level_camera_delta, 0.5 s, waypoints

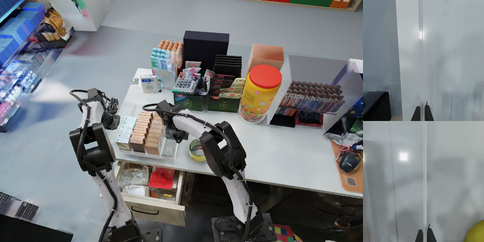R -37 844 497, 5 97 25, 99 -1 -17, 3. L -350 848 559, 5 97 23, 99 -1 -17, 3. Camera 889, -2 82 57, 100 3 0

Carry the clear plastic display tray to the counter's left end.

R500522501503500498497 L499516509504501500497
